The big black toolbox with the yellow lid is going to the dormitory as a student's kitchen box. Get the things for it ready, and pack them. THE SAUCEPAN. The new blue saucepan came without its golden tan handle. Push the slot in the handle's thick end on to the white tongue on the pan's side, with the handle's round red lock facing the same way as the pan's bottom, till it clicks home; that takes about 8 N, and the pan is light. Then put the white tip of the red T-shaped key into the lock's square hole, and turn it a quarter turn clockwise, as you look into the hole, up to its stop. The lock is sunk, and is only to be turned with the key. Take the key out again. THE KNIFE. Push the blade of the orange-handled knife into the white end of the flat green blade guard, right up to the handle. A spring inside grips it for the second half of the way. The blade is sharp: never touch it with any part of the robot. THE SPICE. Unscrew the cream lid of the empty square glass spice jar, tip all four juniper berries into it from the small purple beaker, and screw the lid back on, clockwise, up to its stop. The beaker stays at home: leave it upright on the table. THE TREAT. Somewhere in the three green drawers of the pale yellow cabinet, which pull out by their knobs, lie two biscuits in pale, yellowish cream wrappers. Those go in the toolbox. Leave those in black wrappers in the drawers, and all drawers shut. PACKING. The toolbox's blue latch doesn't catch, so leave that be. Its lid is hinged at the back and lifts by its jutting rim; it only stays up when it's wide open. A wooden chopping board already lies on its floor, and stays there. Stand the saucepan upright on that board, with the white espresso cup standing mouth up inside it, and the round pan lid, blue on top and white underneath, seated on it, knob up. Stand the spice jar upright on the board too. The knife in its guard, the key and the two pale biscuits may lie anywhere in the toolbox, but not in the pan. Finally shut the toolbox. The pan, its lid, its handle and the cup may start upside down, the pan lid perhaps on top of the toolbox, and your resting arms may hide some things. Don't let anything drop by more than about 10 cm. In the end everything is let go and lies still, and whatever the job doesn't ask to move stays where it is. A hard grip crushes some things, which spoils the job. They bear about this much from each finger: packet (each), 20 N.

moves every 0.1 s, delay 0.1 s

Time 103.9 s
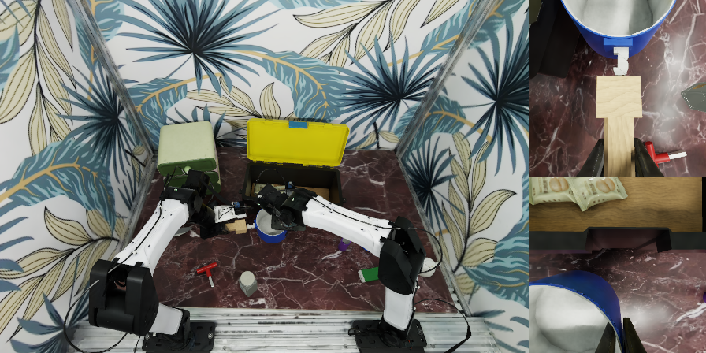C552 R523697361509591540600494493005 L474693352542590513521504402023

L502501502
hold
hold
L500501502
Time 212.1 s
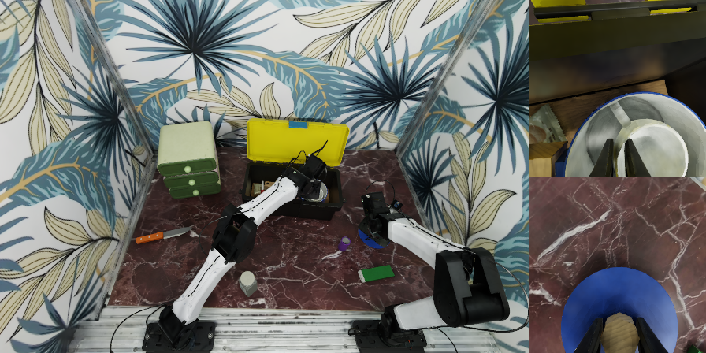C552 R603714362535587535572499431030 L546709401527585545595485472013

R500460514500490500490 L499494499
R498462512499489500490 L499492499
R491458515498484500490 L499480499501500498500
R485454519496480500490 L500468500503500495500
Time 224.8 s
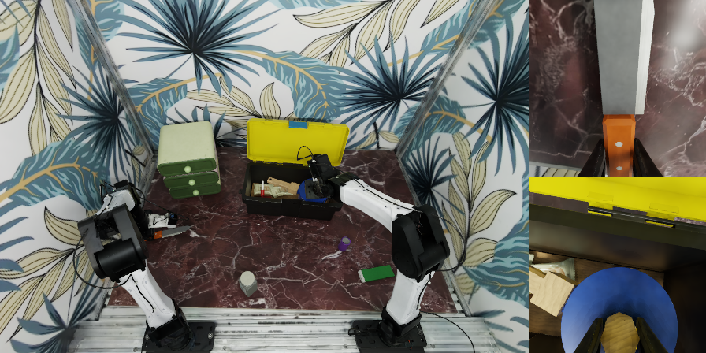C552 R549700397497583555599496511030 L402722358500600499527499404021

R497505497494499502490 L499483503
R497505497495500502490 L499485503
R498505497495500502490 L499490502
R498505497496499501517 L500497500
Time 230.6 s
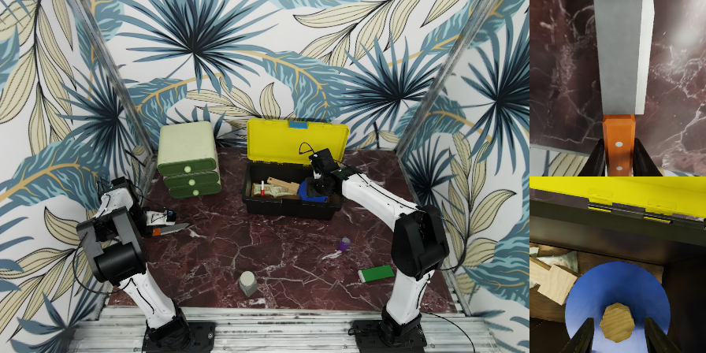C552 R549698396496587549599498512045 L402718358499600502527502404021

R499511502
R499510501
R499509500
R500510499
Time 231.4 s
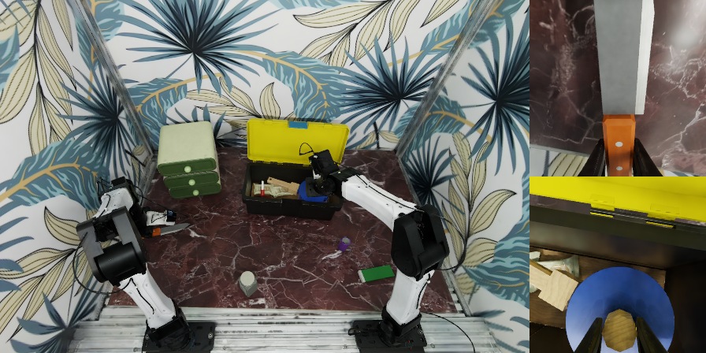C552 R549698397495586552599499512030 L402718358499600502527502404021

R500509498498500499471
R500509498
R500509497
R500509496
R500509495
R500508494
R501508493
R501508493497501499490
R501508492497501499490
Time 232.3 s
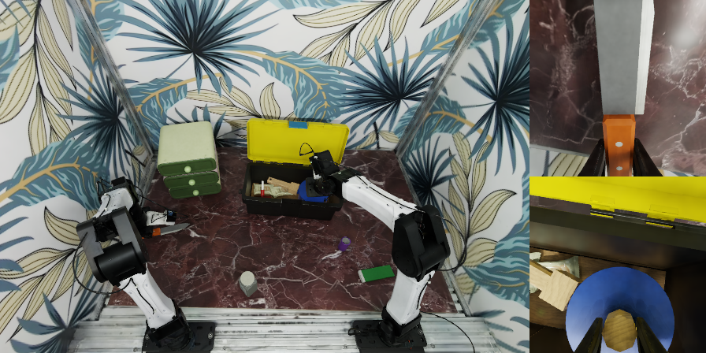C552 R549698397494585552599500512030 L402718358499600502527502404021

R501508492497501498490
R501508492497501498490
R501510492495501499490
R501511492493501499490
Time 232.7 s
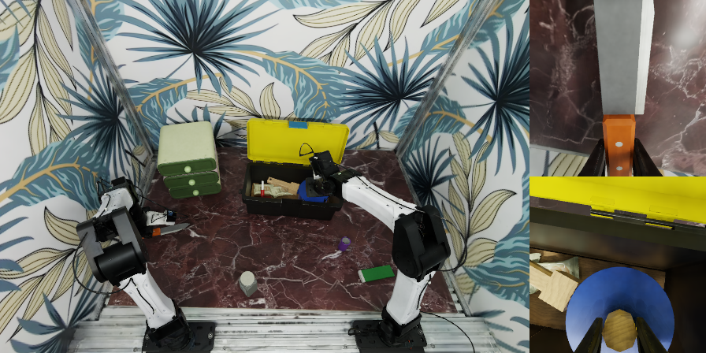C552 R549698397495585553599499511030 L402718358499600502527502404021

R501512493492501500490
R501513493490500500490
R501513493490500500490
R499513492491500500490
R500513492492500500490
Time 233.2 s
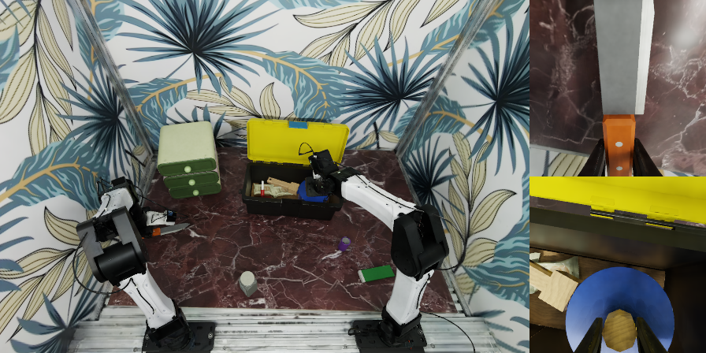C552 R549698397495585552599499511030 L402718358499600502527502404021

R499513492492500500490
R499513492492500500517
R500513492493500500517
R500512492494500500515
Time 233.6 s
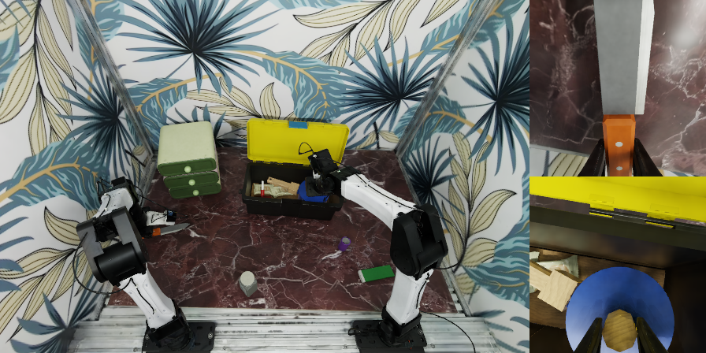C552 R549700396495587549599499511037 L402718358499600502527502404021

R500502497
R500501497
R500501497
R500494498500501500500
R500487498502501500500
R500472499503500500500
R500458500504500500500
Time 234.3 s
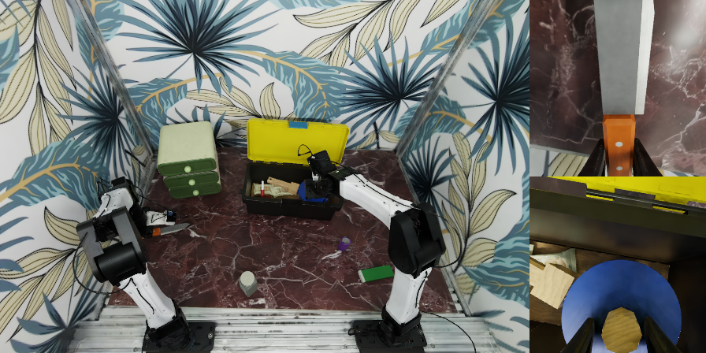C552 R549701395496588547599499511045 L402718358499600502527502404021

R500448502505500500500
R499443505507500501500
R501454504507501501500
R502467501506501501500
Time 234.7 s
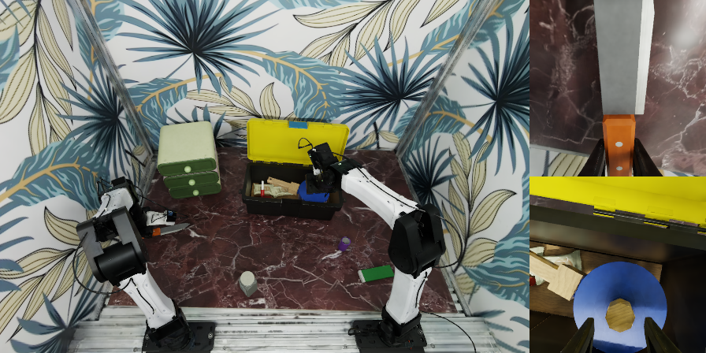C552 R549693395496589546599498511045 L402718358499600502527502404021

R502474500506500500500
R501474502507500501500
R500473504508500501500
R500473505508500502500
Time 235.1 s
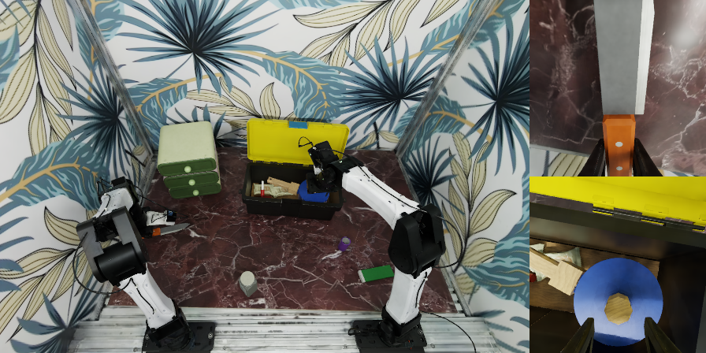C552 R549692394497590544599498511045 L402718358499600502527502404021

R500474505508500501500
R499479505506500501500
R499488505504500500500
R498497504
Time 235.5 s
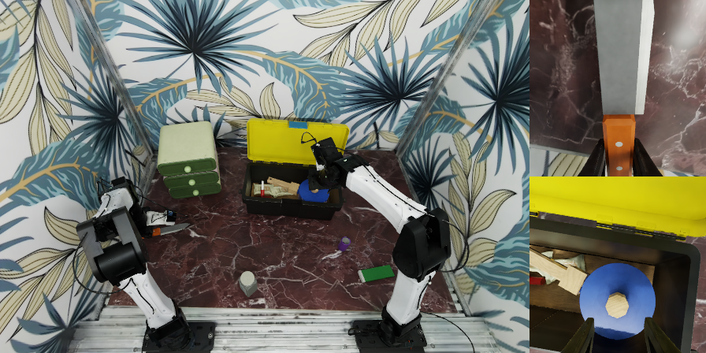C552 R550686395496587549599499511045 L402718358499600502527502404021

R499502501
R498503501
R498503500
R498503500
R499503501
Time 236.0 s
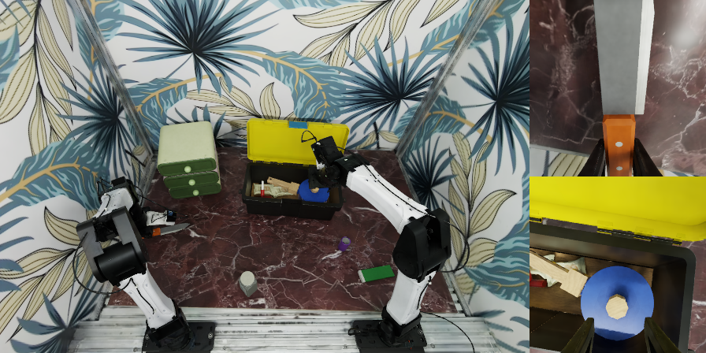C552 R550685395496587550599498511045 L402718358499600502527502404021

R499502501
R499502501
R499502501
R499502501
R500503501
R500503500
R500503500
R500503500
R500503500
R500503500
R500502500
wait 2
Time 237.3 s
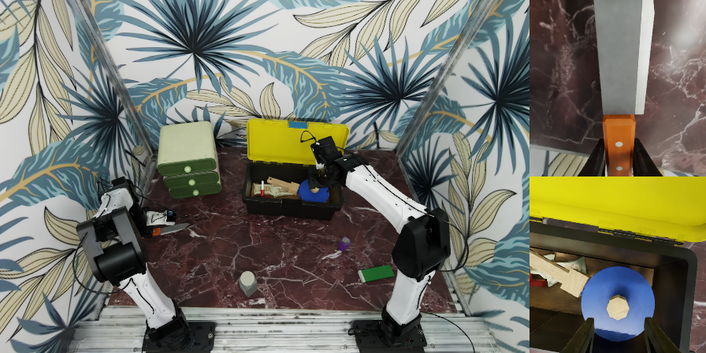C552 R549685396496587550599498511045 L402718358499600502527502404021

hold
R500508500
R499515501
R499526501
R500534499
R500531499
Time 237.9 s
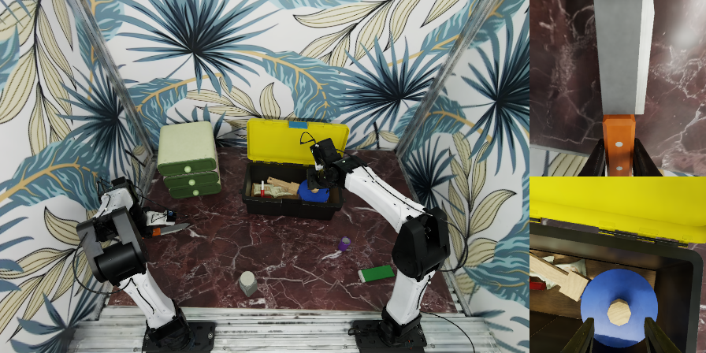C552 R549689396496586551599498511045 L402718358499600502527502404021

R500525500500501501500
R499519501
R500517501
R500514500
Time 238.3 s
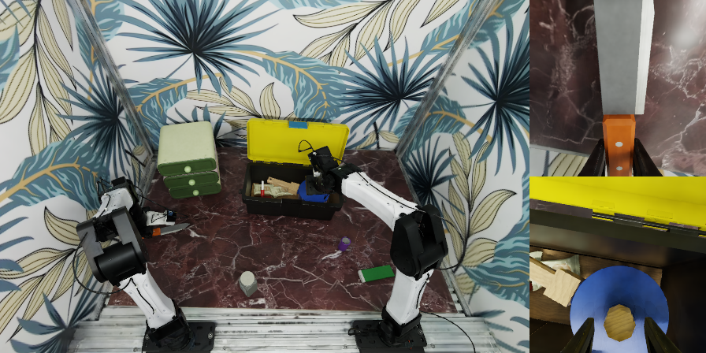C552 R549696396496586550599498511045 L402718358499600502527502404021

R500514499
R501514498
R502513497
R502510497
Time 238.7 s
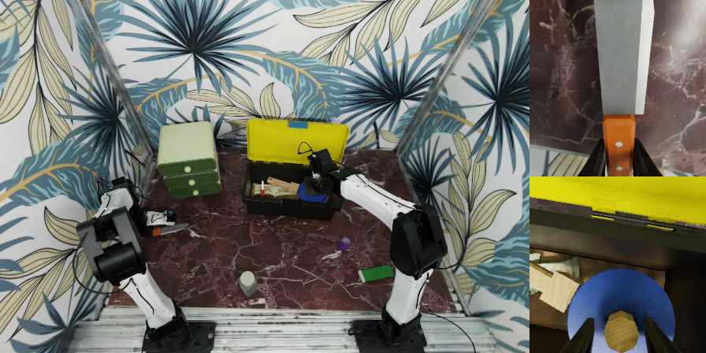C552 R548698397496586552599499511045 L402718358499600502527502404021

R502508496
R502508496
R502508495498500500460
R502508495498500500460
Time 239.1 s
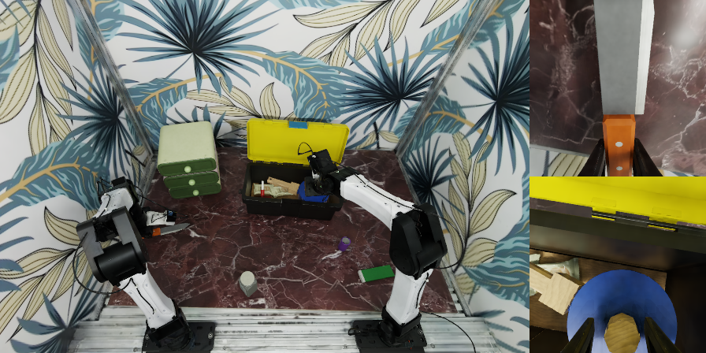C552 R548699397496585552599498511037 L402718358499600502527502404021

R502507495498500500471
R501507495497500500471
R501507495497500500471
R501506495
R501506495
R501505494
R501504493
R502504492
R502504490
R502504490
R502504489
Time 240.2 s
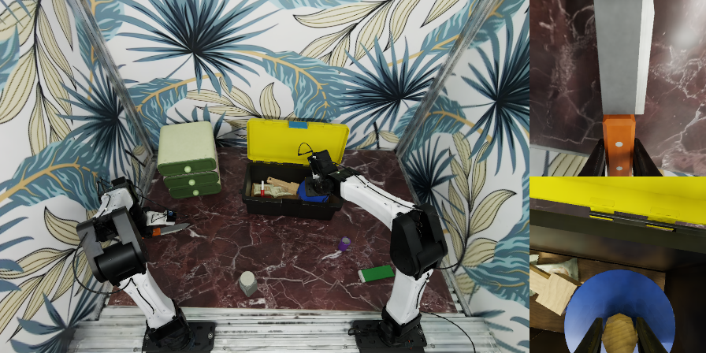C552 R549699397496585553599498511030 L402718358499600502527502404021

R502504489497500499490
R502504489497500499490
R502505489496500499490
R502505489496500499490
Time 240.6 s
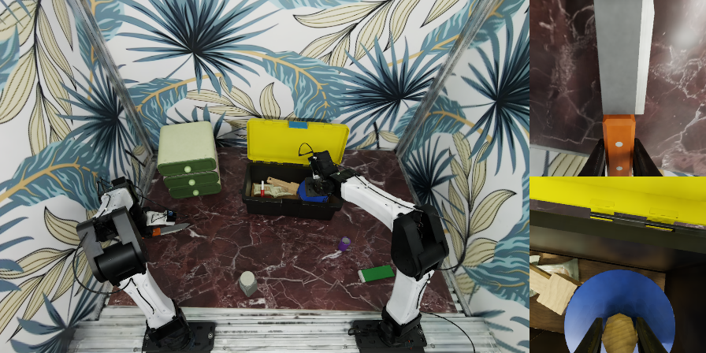C552 R549699397495584554599499511030 L402718358499600502527502404021

R502505489496500499490
R502505489496500499490
R502505489495500499490
R502505489495500499490
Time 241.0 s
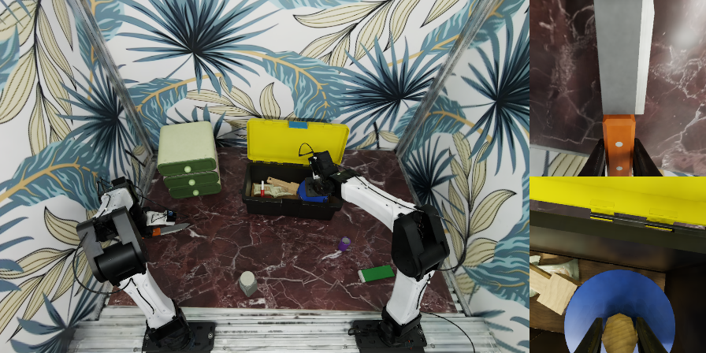C552 R549699397495584554599499511030 L402718358499600502527502404021

R502505489495500499490
R502505490496500499490
R502504491496500499490
R501504492496500499490
R501504492496499499490
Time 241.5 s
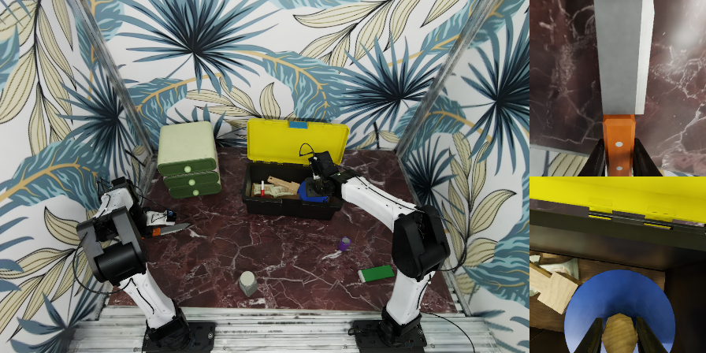C552 R549699397495584554600499510030 L402718358499600502527502404021

R501504493497499499490
R501503493497499498490
R501502494497499498490
R501500496496499499490
R500498499497499499490
R499496500497499499490
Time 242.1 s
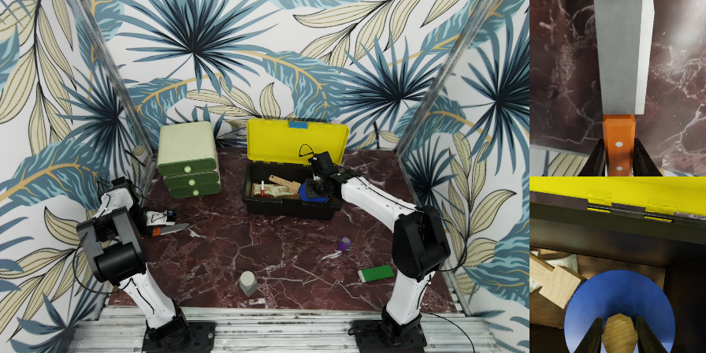C552 R549699396496585552600499510030 L402718358499600502527502404021

R499493501496499500490
R498492501496499500490
R498491501496499501490
R498491502
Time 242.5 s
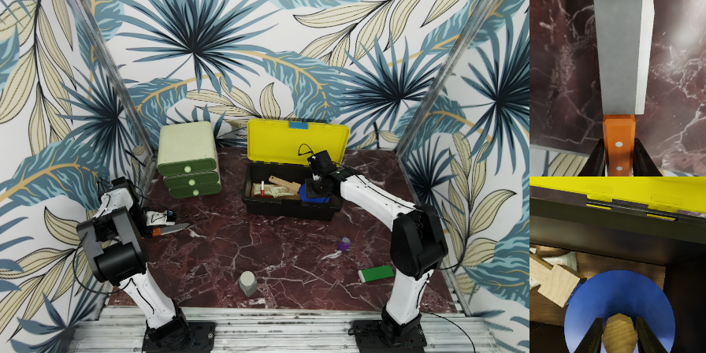C552 R549699395497587548600498510030 L402718358499600502527502404021

R498491504
R499490505
R499491506
R499490506
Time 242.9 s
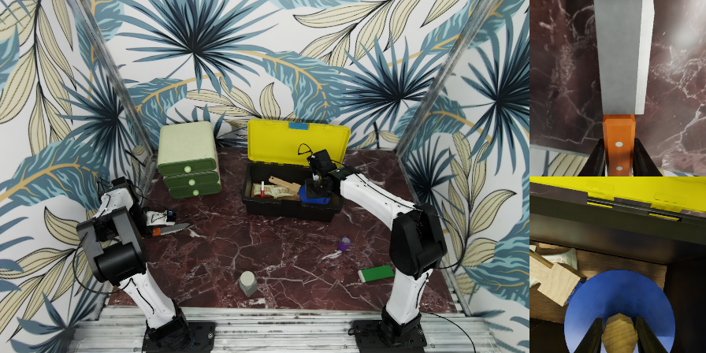C552 R549699394497589546599499510030 L402718358499600502527502404021

R498491506
R498492506503499501490
R498494506503499501490
R498495506503500501490
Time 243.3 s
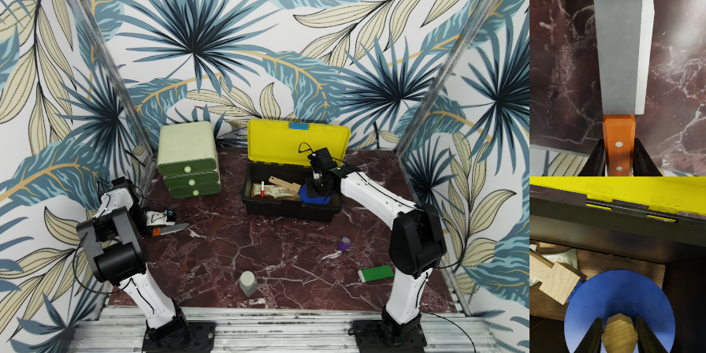C552 R549698394496589545599499510030 L402718358499600502527502404021

R498496505503500501490
R498496505
R498496505
R498496505
R498496505
R498496505
R499496505
R499496505
R499497504
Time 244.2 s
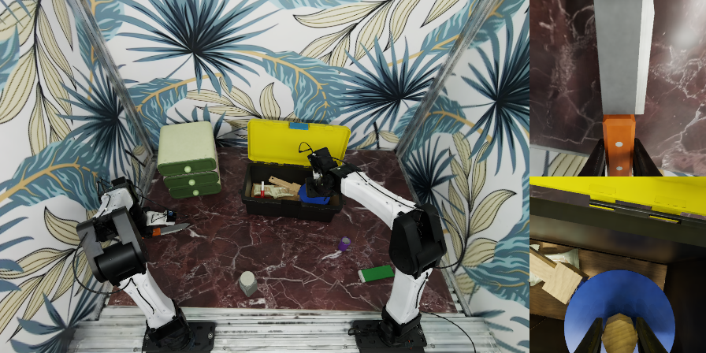C552 R549698394495589545599500511030 L402718358499600502527502404021

R500497504
R500497503
R501498502
R501498501
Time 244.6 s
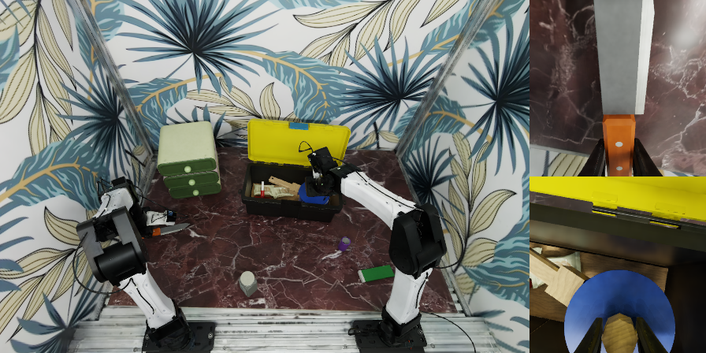C552 R548698395495589546599501511030 L402718358499600502527502404021

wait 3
R501500501
R501501501
R501502501
R501504502
R501504501
R501504500
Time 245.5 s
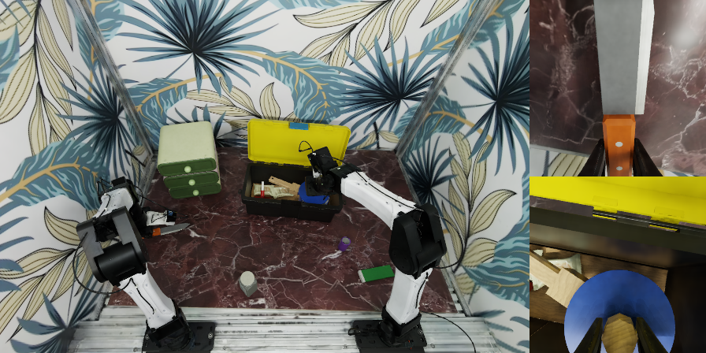C552 R548697395494588547599501510030 L402718358499600502527502404021

R501505500499500499515
R502505499499500499515
R502505499499500499514
R502505499
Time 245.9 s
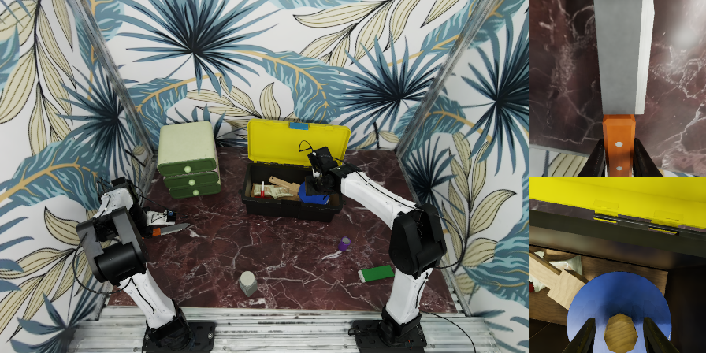C552 R548697396494588548599501510043 L402718358499600502527502404021

R502506498
R502506498
R502500497
R502494497
R503484490499498499500
R504474484500496499500
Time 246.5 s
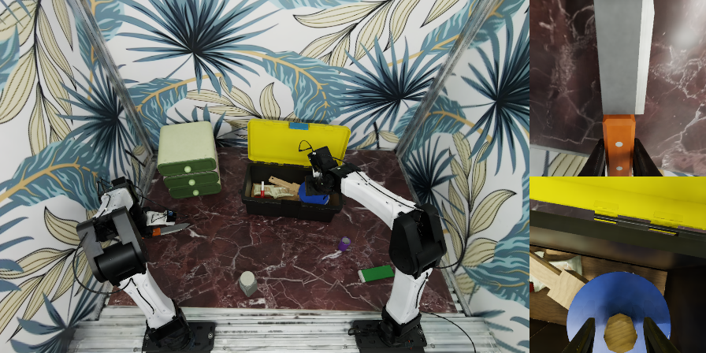C552 R548697396495588548599500511043 L402718358499600502527502404021

R505467472501492500500
R504458462503488501500
R497462460505482502500
R489473461504478503500
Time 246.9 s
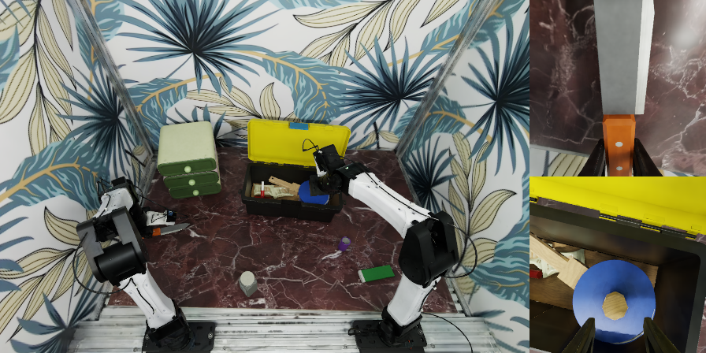C552 R550688390492586550599499517043 L402718358499600502527502404021

R477491477504474502500
R469501492504473503500
R463507508505474504500
R460511518505476504500
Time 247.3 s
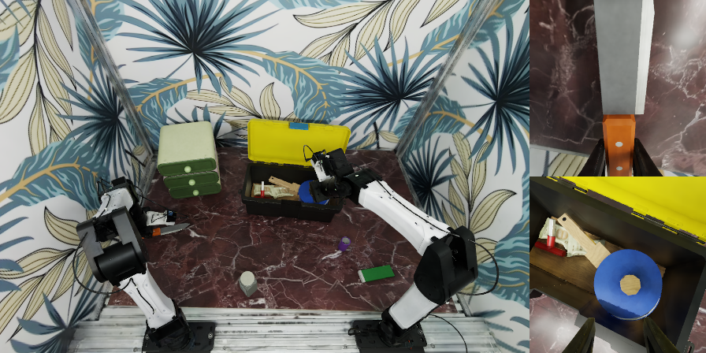C552 R546683385481584551593498537043 L402718358499600502527502404021

R462515519504480503500
R462514524504483504500
R462507527506484505500
R461505532506485506500
